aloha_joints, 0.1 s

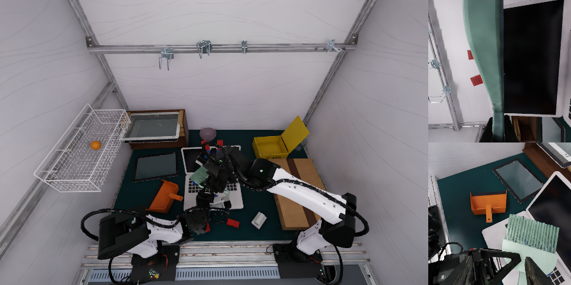R joints 59 90 93 -45 -6 -3, 208 81 292, 30 68 -67, 91 -41 -1, 54. L joints -70 81 16 64 -59 92, 242 77 177, 99 -17 0, 2 10 -99, 11. Camera -134 52 890, 66 0 -75, -1 -100 0
[-1.218, 1.414, 0.281, 1.110, -1.038, 1.604, 0.12, 1.022, 1.570, 1.621, -0.793, -0.099, -0.048, 0.58]

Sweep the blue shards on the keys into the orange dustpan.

[-1.146, 1.145, 0.211, 0.711, -0.964, 1.456, 0.00, 1.017, 1.543, 1.629, -0.845, -0.100, -0.053, 0.59]
